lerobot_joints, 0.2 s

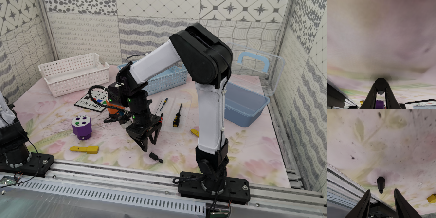R joints 65 96 59 -62 3 5, 108 -92 51, -5 -18 -98, 86 -50 4, 42. L joints 54 88 40 -55 14 -46, 128 415 19, 5 -32 -94, 98 20 -1, 16. Camera -486 -237 638, 80 13 -59, 16 -99 0
{"right_j1.pos": 65.0, "right_j2.pos": 96.3, "right_j3.pos": 59.1, "right_j4.pos": -62.4, "right_j5.pos": 2.7, "right_j6.pos": 5.1, "right_grip.pos": 45, "left_j1.pos": 54.1, "left_j2.pos": 88.0, "left_j3.pos": 39.8, "left_j4.pos": -54.6, "left_j5.pos": 13.6, "left_j6.pos": -45.5, "left_grip.pos": 17}

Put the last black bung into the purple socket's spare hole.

{"right_j1.pos": 63.7, "right_j2.pos": 98.4, "right_j3.pos": 60.4, "right_j4.pos": -66.7, "right_j5.pos": 0.5, "right_j6.pos": 2.7, "right_grip.pos": 45, "left_j1.pos": 53.8, "left_j2.pos": 89.1, "left_j3.pos": 40.0, "left_j4.pos": -53.2, "left_j5.pos": 13.3, "left_j6.pos": -45.9, "left_grip.pos": 3}
